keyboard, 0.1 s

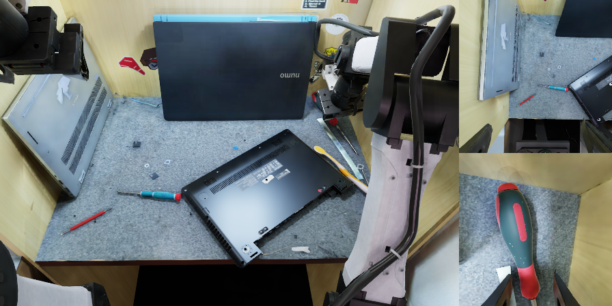R 269 549 600, 9 92 39, 98 -16 13, 40. L -238 256 354, 0 89 46, 100 -2 5, 92. Camera 574, 1 76 65, 100 -1 0

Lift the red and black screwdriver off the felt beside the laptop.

R> x1
